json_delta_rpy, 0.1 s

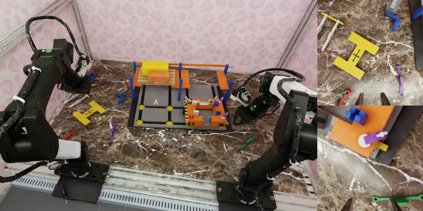R 261 -292 106, 9 29 -95, 53 -82 -20, 41. L 240 342 208, 42 -1 -91, -1 -100 1, 20. Camera -278 -32 746, 67 10 -74, 15 -99 0

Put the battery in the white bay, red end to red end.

{"right": {"position": {"x": -1.6, "y": -6.5, "z": -1.1}, "rotation": {"roll": -0.6, "pitch": 0.8, "yaw": -3.9}, "grip": 0.44}, "left": {"grip": 0.19}}
